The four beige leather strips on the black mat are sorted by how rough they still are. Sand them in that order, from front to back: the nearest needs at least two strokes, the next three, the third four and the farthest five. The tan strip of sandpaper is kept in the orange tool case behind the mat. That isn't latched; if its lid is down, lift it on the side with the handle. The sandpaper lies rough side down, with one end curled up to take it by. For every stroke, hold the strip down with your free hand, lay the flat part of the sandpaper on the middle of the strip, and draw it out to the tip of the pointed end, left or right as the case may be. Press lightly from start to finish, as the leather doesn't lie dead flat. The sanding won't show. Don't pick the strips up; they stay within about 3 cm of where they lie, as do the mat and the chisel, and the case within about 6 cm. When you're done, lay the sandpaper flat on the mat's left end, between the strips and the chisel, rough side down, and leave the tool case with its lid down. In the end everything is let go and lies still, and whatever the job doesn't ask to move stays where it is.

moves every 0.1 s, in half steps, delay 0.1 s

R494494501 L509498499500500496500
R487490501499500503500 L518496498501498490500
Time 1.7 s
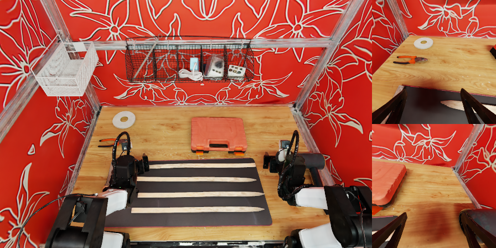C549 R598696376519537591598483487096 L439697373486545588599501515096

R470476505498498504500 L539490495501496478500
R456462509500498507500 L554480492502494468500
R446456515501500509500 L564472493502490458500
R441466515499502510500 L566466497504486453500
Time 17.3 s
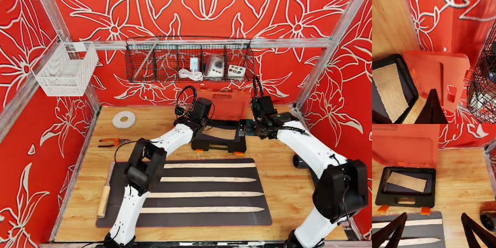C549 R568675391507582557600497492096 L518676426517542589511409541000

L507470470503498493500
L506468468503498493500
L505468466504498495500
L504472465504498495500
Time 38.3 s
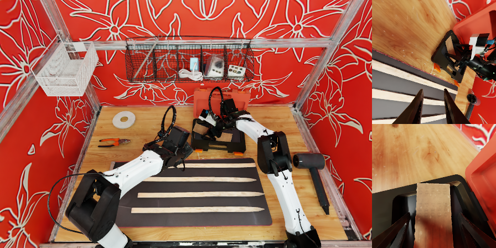C549 R521714420434571526537500593083 L498687374528576559569442543037

R492496505
R490498504
R489502505
R488506507
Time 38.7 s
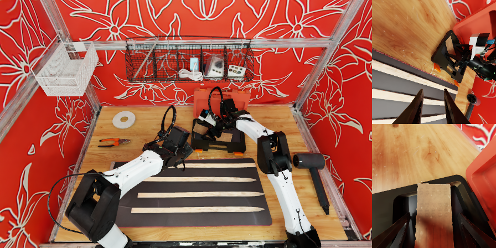C549 R521713419435571525537500593083 L498687374528576559569442543037

R490508506
R490506506
R495508508
R498510508
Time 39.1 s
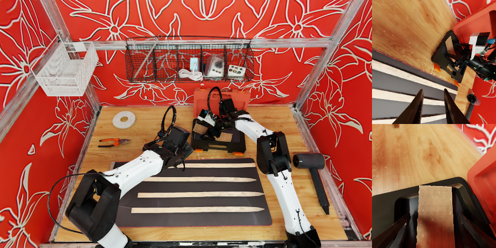C549 R520713419434571525536500593083 L498687374528576559569442543037

R496510509
R498510508
R497508507
R498506504
R499506503
R500506500
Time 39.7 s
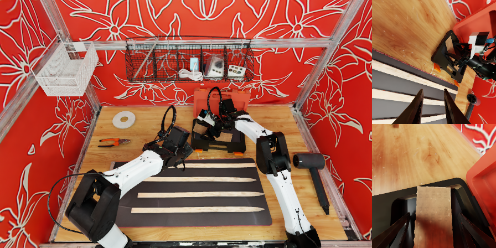C549 R519714420434570526536499593083 L498687374528576559569442543037

R500504500
R501504497
R501504497
R501504497
R501504497
R501504497
R501502497
R501504497
R501504497
R501504497
R501502497
R501502497
R501502497
R501502497
R501502497
R501502497498500501481
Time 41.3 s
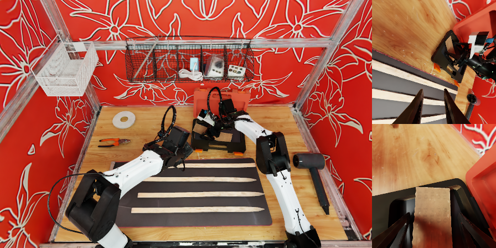C549 R519714421434570527536498593083 L498687374528576559569442543037

R501502497500500500481
R501502497500500500489
hold
hold
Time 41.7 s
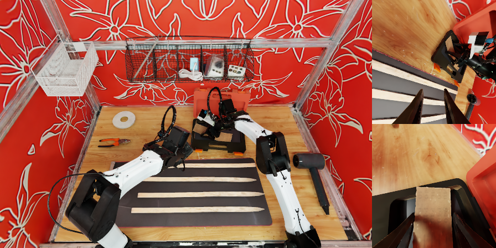C549 R519714420434570526535499593065 L498687374528576559569442543037

hold
R503502498499502498478
R503502498499502498478
R503500498498502497484
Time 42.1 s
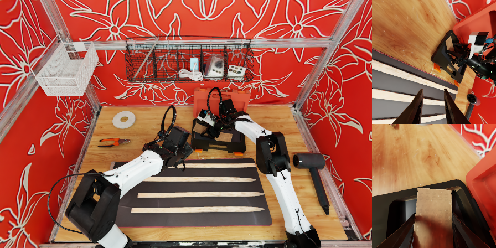C549 R519714421433569527535498594059 L498687374528576559569442543037

R503500498498502497485
R503500498498502497485
R503500498
R503500498
R503500498
R503500498
R503500498
R503500498
R503500498
R503500498
R502500496
R502500496
R503500498
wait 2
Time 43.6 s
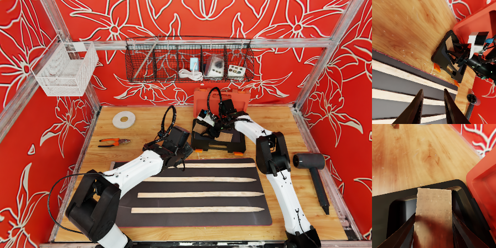C549 R519714421433569527535498594058 L498687374528576559569442543037

hold
hold
R502496499 L497504492499504503500
R502492499 L492506484497506507500
R501478497 L482514464493512511500
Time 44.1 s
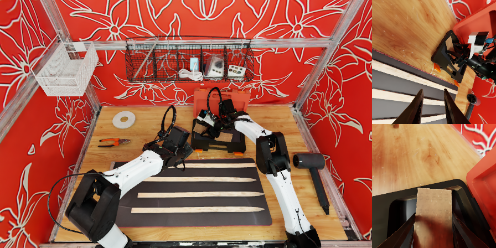C549 R519714421433570527535498594058 L497687374527576558569442543037

R501466497499498498490 L474518443490520518500
R502452492498494497490 L465520425486526523500
R504438491500490496490 L464520416485530526500
R507438484506484499490 L464524412482532528500
